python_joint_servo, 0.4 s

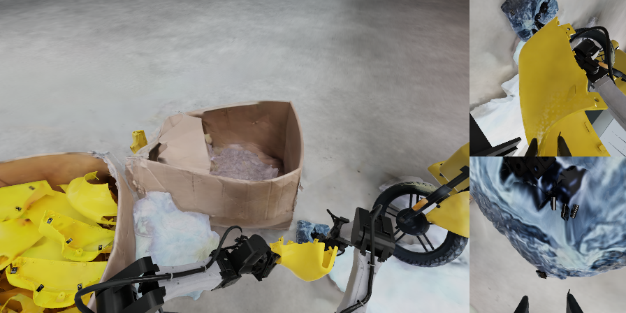R joints -21 148 71 -12 -17 20, 363 -347 117, 14 27 -95, -63 -72 -29, 27. L joints -57 91 44 8 7 -110, 212 -105 415, 32 -73 -61, 62 -32 71, 14. Camera -41 24 1194, 67 4 -74, 6 -100 0
right.servo_j([-0.361, 2.576, 1.246, -0.213, -0.292, 0.351])
right.gripper.move(0.027)
left.servo_j([-0.995, 1.582, 0.771, 0.142, 0.127, -1.926])
left.gripper.move(0.014)

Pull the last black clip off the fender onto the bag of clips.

right.servo_j([-0.335, 2.560, 1.249, -0.238, -0.254, 0.541])
right.gripper.move(0.028)
left.servo_j([-1.070, 1.365, 0.840, -0.081, -0.137, -1.928])
left.gripper.move(0.000)
